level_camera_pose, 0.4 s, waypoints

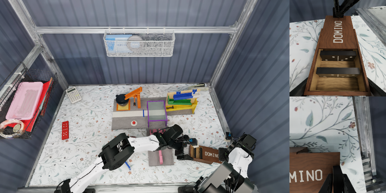R 425 865 285, 17 95 26, 97 -12 -20, 14. L 255 894 325, 84 52 -17, -20 0 -98, 80. Camera 925, -1 78 63, 100 1 0
R606716321517595526597488480014 L564724331584552483480500402080

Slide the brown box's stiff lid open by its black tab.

R616714322522593529597483481014 L564723332584551484481501402039
